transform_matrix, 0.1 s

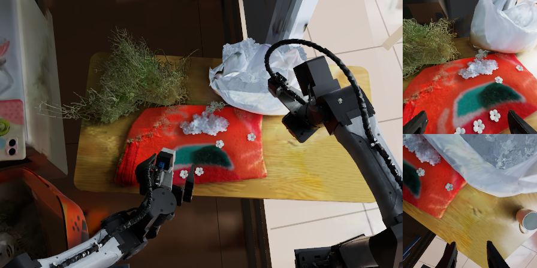R 317 -211 188, 23 11 -97, 61 -79 6, 36. L 258 77 115, 83 -34 -44, -37 -93 3, 93. Camera 4 30 1124, 31 -2 -95, -8 -100 0
right matrix: 0.760 0.608 0.231 0.317 0.601 -0.792 0.106 -0.211 0.247 0.058 -0.967 0.188; gripper: 0.036
left matrix: 0.416 -0.366 0.833 0.258 -0.136 -0.930 -0.341 0.077 0.899 0.029 -0.437 0.115; gripper: 0.093

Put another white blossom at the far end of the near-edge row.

right matrix: 0.669 0.723 0.171 0.326 0.721 -0.687 0.084 -0.188 0.179 0.067 -0.982 0.152
left matrix: 0.488 -0.364 0.793 0.255 -0.189 -0.932 -0.311 0.113 0.852 0.002 -0.524 0.119
